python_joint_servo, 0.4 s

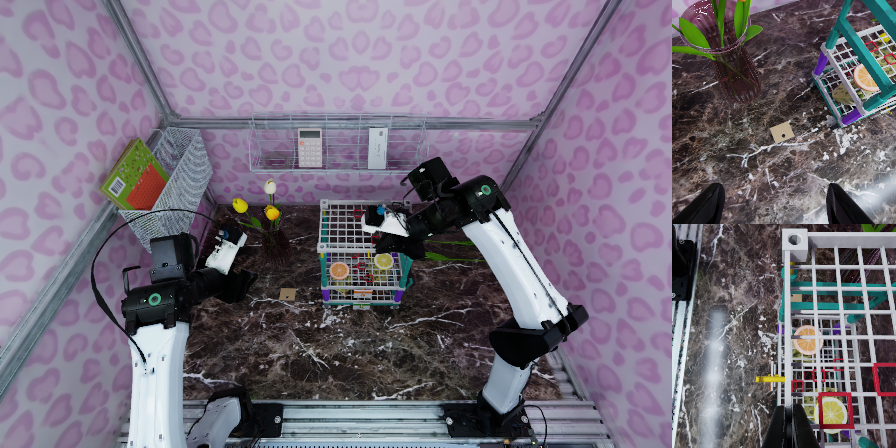R joints 29 107 133 -90 -32 -53, 291 -36 345, 5 64 -77, 100 -2 6, 4. L joints 11 59 76 -68 25 28, 257 282 303, 64 -31 -71, -43 -90 0, 63. Camera -81 59 886, 63 1 -77, 0 -100 -1
right.servo_j([0.513, 1.864, 2.327, -1.577, -0.560, -0.931])
right.gripper.move(0.004)
left.servo_j([0.199, 1.033, 1.330, -1.181, 0.440, 0.489])
left.gripper.move(0.063)

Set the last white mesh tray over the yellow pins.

right.servo_j([0.511, 1.860, 2.306, -1.565, -0.562, -0.933])
right.gripper.move(0.000)
left.gripper.move(0.064)
